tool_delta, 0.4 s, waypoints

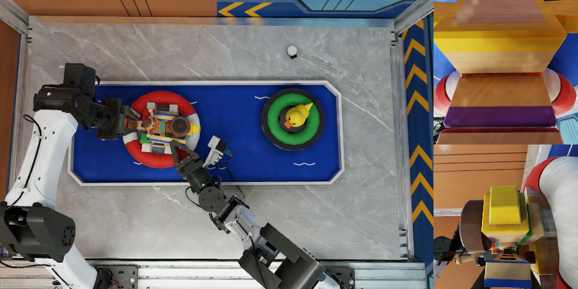R -105 772 71, -59 4 81, 0 100 -5, 31. L -222 788 130, 50 87 -4, 9 -1 100, 31. Camera 860, 1 100 10, 100 -1 0

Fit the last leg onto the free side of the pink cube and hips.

R525501504502506498469 L500490502504501499469
